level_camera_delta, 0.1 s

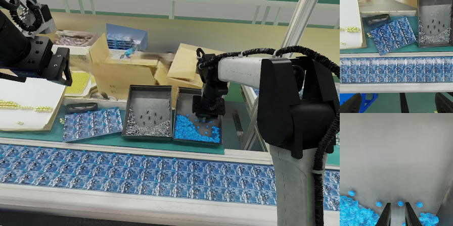R 137 479 522, -2 97 25, 100 4 -6, 18. L -247 226 355, 4 89 46, 100 0 -8, 94. Camera 527, 3 66 75, 100 -4 0

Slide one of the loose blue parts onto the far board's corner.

R503503504501500500499
